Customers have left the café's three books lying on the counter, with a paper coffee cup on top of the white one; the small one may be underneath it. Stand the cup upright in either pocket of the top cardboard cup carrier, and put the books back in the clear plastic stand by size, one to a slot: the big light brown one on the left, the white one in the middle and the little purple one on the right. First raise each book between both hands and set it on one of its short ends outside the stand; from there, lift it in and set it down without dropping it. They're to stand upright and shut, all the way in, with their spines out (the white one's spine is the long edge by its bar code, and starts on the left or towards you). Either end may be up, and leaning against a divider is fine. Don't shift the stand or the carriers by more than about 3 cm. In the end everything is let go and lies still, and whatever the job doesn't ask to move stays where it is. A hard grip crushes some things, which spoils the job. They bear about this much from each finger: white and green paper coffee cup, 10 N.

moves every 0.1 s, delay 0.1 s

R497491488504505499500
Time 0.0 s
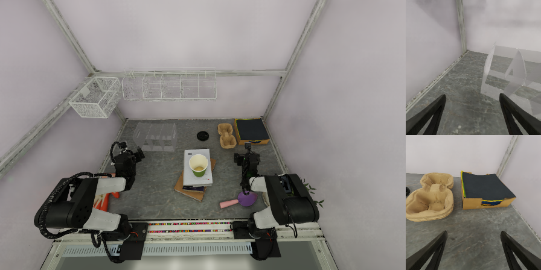C551 R564678363521537590597484484092 L390669362461527588592501540092

R495482476509509498500
R485467457512509499500
R482450448516510500500
R474447451510498503500
R470460455500487504500
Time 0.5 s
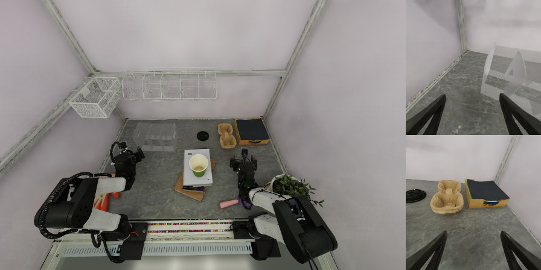C551 R554667351520526595598486483092 L390669362461527588592501540092

R467483461487477502500
R459499466478469499500
R450503469475462499500
R446503468475459499500
R440499462478457500500
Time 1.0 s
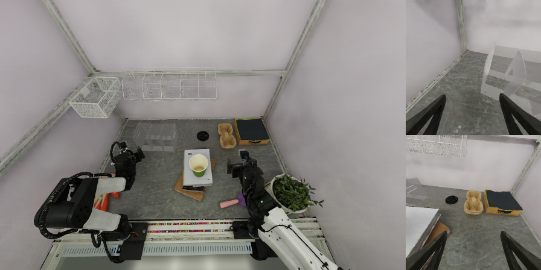C551 R541651338489530595599493514092 L390669362461527588592501540092

R435494459481457502500
R427492454489468503500
R423492452496479504500
R425497454505499505500
R439495467512521507500
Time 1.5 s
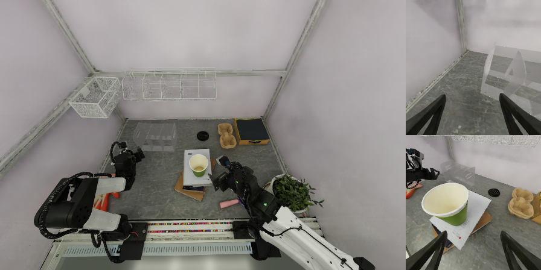C551 R510650318444544571578500562092 L390669362461527588592501540092

R470489492513528509500
R499481512512529511500
R516469522510525515500
R512470515507516514500
R508479510505511509500
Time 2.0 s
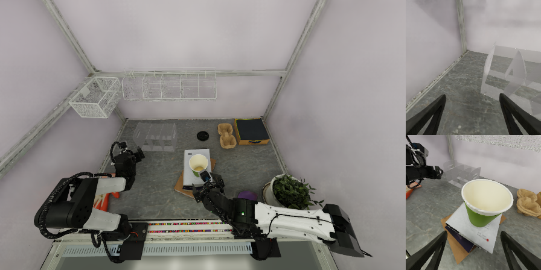C551 R497653311455539580586494551092 L390669362461527588592501540092

R505484507503507507500
R503486506503506506500
R502487504502504505500
R500490502502502504500
R500493501
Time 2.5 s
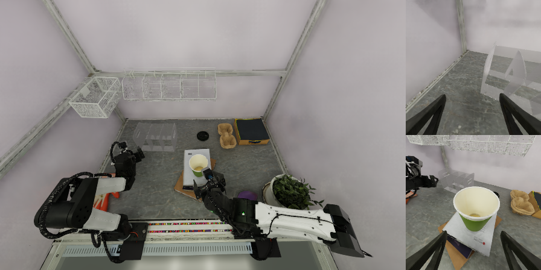C551 R498649313459533585590498544092 L390669362461527588592501540092

R500498500
hold
hold
hold
R500502500
hold
R499502499
R499502499
R499502499
hold
R499502499
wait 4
R493501504500498502500
R487500509501496504500
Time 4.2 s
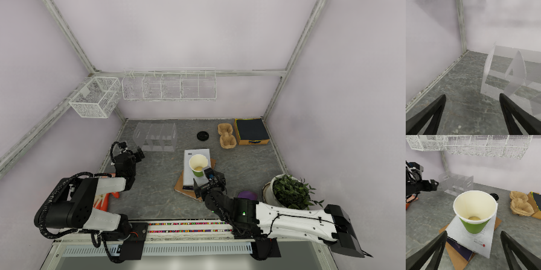C551 R498648314458532585590499544092 L390669362461527588592501540092

R486506515501496503500
R488511519501498502500
R490516520
R490516520501499500500
R491514519500499500500
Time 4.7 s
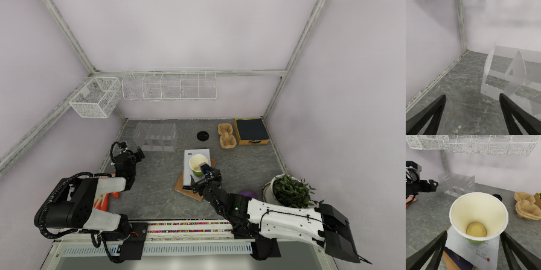C551 R495652320457531585589500545092 L390669362461527588592501540092

R491512518500499500500
R493508516500500500500
R495506514
R497501509501500501495
R497497506501500502495
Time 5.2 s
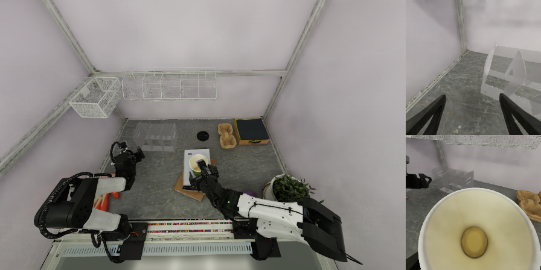C551 R493658326459534585590498544091 L390669362461527588592501540092

R498496503501500502495
R498497502501500501495
R499497502500500501495
R499498502500500501495
R499498502500500501495
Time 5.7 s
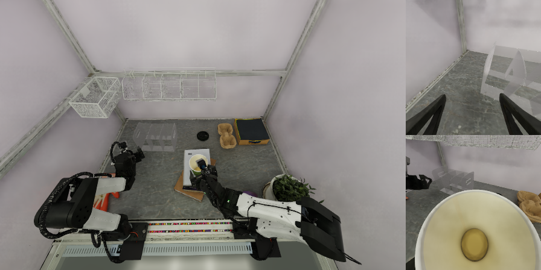C551 R492657327459533585590498545082 L390669362461527588592501540092

R499497502
R499498501500500501495
R499497501
R499498501501500501495
R499497501501500501495
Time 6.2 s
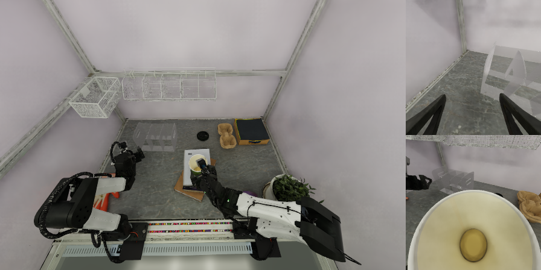C551 R492657327458533585589499545076 L390669362461527588592501540092

R500498501501500500495
R500499500500500500509
hold
hold
hold
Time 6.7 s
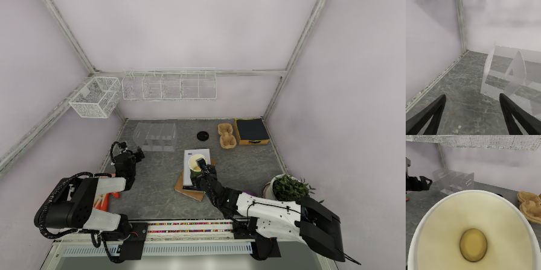C551 R492657328458533585589499545076 L390669362461527588592501540092

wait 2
R501493501
R502485501
R515482518500502500500
R529484533500503499500
R542495547499504497500
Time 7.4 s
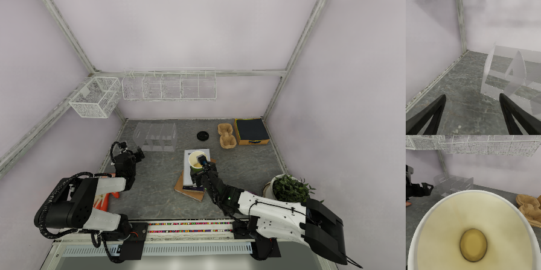C551 R494651332459530586591501542076 L390669362461527588592501540092

R542502549498501496500
R538505548498498496500
R534504549498496498500
R531503550499495499500
R529498551501495500500
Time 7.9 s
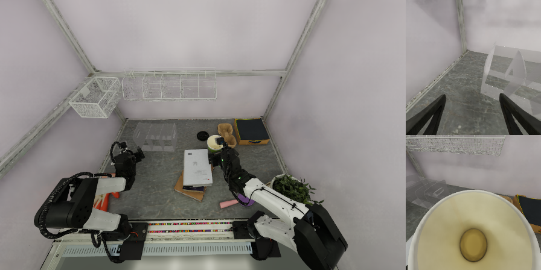C551 R516652355472535589595500530076 L390669362461527588592501540092

R529494553503495501500
R530492554503496501500
R531493554503496501500
R531495553503497501500
R522508541503496501500
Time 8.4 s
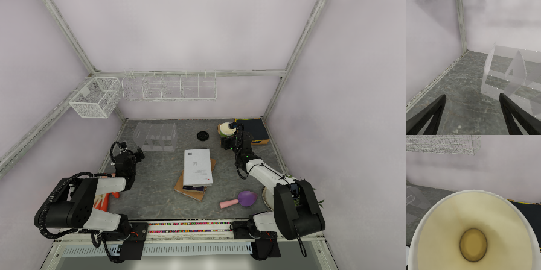C551 R534652379475536590597501526076 L390669362461527588592501540092

R514522530503496500500
R502531514502496500500
R497533506502496500500
R496519500503497500500
R497511498503498500500
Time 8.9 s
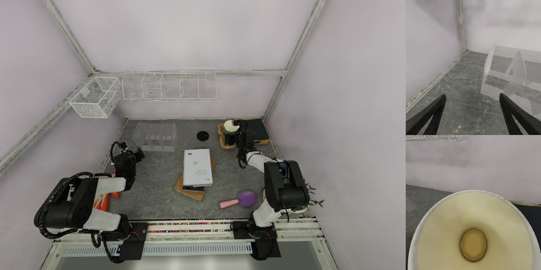C551 R540662389474536590596501527076 L390669362461527588592501540092

R498504498503498500500
R498503497
R498507496
R499510496
R499510496
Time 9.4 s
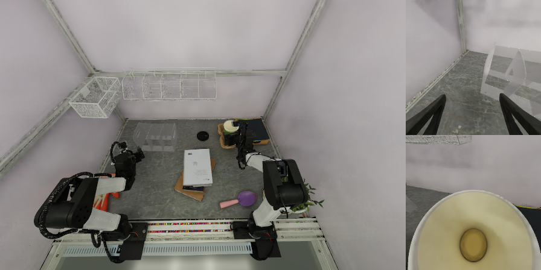C551 R540661389473532591596500528076 L390669362461527588592501540092

R500507498
R500503499
hold
hold
hold
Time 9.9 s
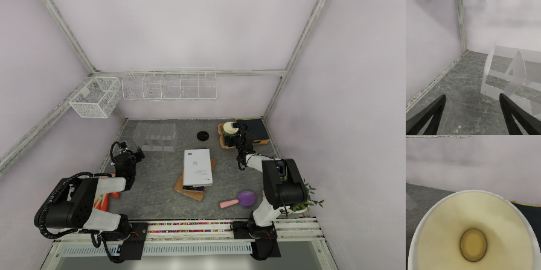C551 R540663389472533590596500529076 L390669362461527588592501540092

hold
R500502497
R500503495
R500507495
R500508497
R500512500
R500518501
R500520500
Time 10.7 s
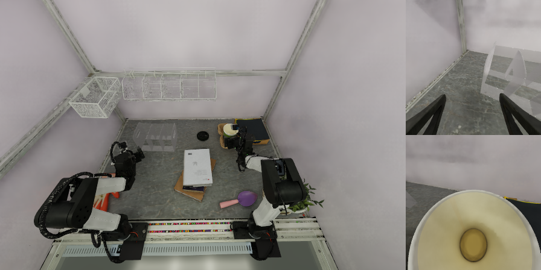C551 R540667387472534590596501529076 L390669362461527588592501540092

R500517500
R500512501
R500511501
R500508501
R500503500
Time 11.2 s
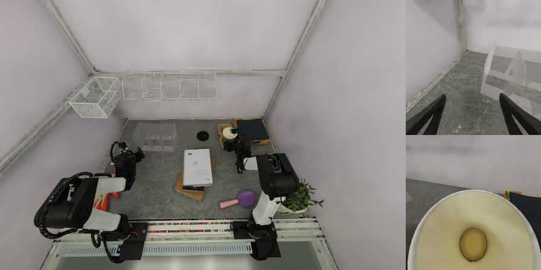C551 R540675387472534590596500529076 L390669362461527588592501540092

hold
hold
hold
R500501500499500500514 L512498493497503498495
R500501500499500500508 L524496487493506496495
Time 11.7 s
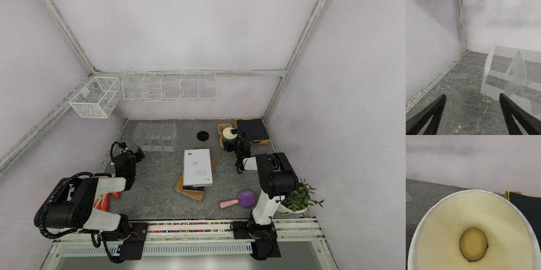C551 R540675387472533590596500529079 L390670361461527588592501540091

R500501500499500500510 L544492475488511492492
L558491467484515489492
R501501497 L564498460478517488492
R502501495 L565504458474517488492
R503499488 L564506457472517489492
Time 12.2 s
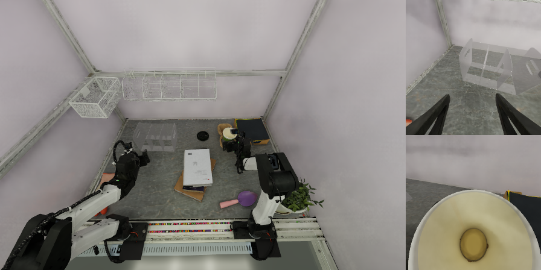C551 R540675387472533590596500529091 L410662352482539590597495522077

R505494483 L563507454471516489492
R509480470 L561505452471516489492
R512466461503500500500 L560502452472515489492
R504459449495498503495 L560499451473515489492
R495461442486495506495 L561497452474515489492
